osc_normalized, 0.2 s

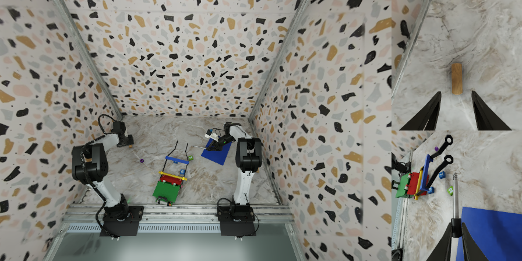R 365 -171 94, -10 73 -67, 88 -24 -40, 17. L 427 396 60, 47 16 -87, 33 -94 0, 54. Camera -133 -52 872, 64 -3 -76, 0 -100 4

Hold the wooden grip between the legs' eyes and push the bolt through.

[0.018, 0.024, 0.005, 0.007, 0.017, 0.011, 1.00, 0.000, 0.000, 0.000, 0.000, 0.000, 0.000, -0.16]
